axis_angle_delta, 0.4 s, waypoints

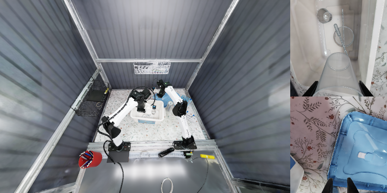R 493 -114 146, 25 7 -97, 78 -61 15, 20. L 259 79 256, 18 -14 -97, -96 17 -21, 53. Camera -121 68 902, 63 -1 -77, -2 -100 0

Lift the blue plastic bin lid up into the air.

right position: 0.9 0.4 -7.8; rotation: 0.36 0.34 -0.87 18.0; gripper: 2.0
left position: 0.3 -0.4 -0.5; rotation: -0.97 0.22 -0.11 1.3; gripper: 4.9
